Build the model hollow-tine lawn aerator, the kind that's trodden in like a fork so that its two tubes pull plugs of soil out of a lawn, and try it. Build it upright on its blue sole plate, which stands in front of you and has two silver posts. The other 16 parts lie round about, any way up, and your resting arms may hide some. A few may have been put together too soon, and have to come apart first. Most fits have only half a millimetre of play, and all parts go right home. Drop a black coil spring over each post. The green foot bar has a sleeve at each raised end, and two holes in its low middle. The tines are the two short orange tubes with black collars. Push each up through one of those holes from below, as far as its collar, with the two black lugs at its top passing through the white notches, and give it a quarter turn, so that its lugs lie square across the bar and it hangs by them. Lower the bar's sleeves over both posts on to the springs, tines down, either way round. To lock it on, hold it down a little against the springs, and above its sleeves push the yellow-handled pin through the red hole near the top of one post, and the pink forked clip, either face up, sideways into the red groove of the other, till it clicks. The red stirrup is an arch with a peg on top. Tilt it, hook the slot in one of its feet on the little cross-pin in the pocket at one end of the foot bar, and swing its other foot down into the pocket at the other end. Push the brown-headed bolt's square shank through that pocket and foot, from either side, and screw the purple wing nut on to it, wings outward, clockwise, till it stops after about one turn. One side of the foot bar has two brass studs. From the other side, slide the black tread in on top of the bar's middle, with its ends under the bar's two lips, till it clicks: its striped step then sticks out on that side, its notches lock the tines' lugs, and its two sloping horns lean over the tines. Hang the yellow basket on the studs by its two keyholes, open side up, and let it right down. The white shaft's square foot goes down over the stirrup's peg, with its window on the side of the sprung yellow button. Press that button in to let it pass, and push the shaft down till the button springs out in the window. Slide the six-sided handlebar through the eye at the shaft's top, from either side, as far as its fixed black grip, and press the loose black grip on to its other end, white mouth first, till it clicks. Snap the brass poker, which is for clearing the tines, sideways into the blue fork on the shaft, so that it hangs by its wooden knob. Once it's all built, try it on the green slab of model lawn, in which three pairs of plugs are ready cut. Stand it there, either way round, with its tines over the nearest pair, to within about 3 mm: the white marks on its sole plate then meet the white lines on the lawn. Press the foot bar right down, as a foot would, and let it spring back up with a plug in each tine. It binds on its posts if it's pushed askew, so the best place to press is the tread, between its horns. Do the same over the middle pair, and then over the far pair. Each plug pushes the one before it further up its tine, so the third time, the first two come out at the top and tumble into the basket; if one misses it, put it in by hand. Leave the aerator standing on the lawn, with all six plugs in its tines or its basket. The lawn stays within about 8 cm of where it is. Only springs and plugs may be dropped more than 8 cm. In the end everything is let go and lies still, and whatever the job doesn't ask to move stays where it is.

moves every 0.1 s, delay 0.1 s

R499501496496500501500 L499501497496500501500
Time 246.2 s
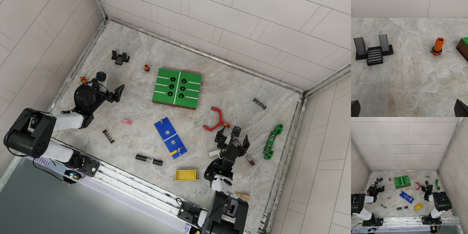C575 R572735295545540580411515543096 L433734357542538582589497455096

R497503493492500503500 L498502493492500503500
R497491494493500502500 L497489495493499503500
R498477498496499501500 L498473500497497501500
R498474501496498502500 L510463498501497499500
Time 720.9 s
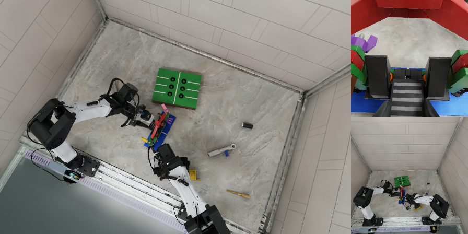C575 R515749253526597502502501400029 L479740303576552462456498410036

hold
R500500500500500500471
R500500500500500500471
R500500500500500500488
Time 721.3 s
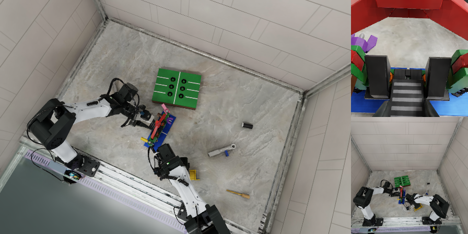C575 R515749253526597501502501400003 L479740303576552462456498410036

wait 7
R503489494497500499498
R507479488495500497498
R506467489495501497498
R503458493498502499498
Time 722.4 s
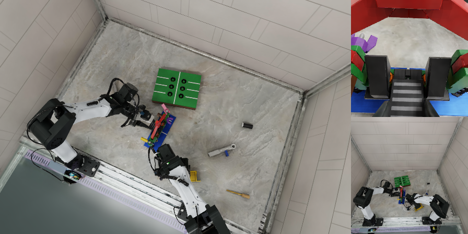C575 R516747251528596498502497400003 L479740303576552462456498410036

R499458504503513502498
R497464509506524505498
R501476511505535505498
R504486510504540504498
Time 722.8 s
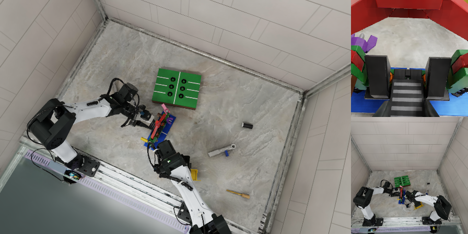C575 R516737254525597499490502400003 L479740303576552462456498410036

R505493509502543503498
R504497508501543503498
R500497511501545504498
R497496513502546504498
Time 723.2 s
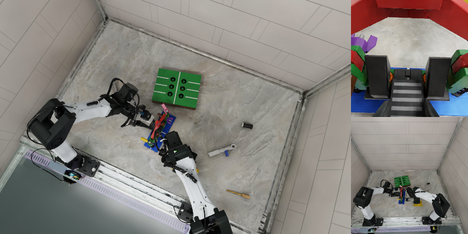C575 R518736258521597492452503412003 L479740303576552462456498410036

R493495517501546505498
R492495519501545505498
R490495519500543504498
R489495519500541504498
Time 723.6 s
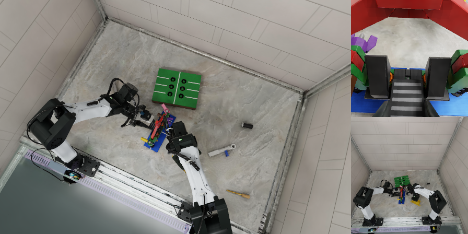C575 R518736264513598486420502440003 L479740303576552462456498410036

R487495519499539504498
R486495519499539504498
R486495520498538504498
R486496520497536504498
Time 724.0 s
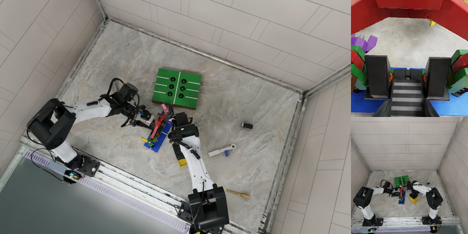C575 R515736271504598483404500473003 L479740303576552462456498410036

R486497519497535504498
R487497518496533503498
R487496517496532503498
R488496518496532503498
